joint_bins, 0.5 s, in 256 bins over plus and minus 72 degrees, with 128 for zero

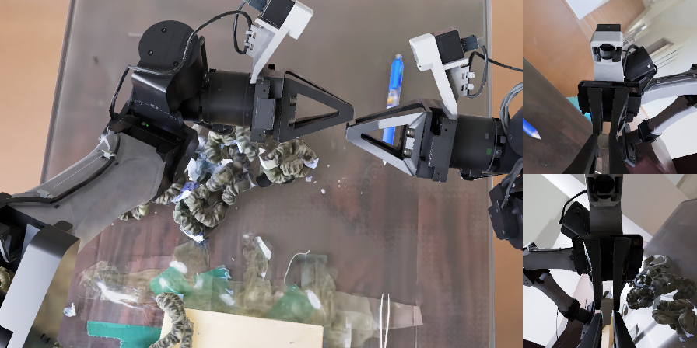R joints 11 119 55 64 -73 55, 391 -63 150, 10 99 2, 56 -4 -83, 12. L joints -24 129 80 46 71 -52, 409 -44 162, -10 -99 -3, -57 3 82, 12. Camera 142 10 840, 28 4 -96, 2 -100 -4

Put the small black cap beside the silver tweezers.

128 128 128 128 128 128 0 128 128 128 128 128 128 17
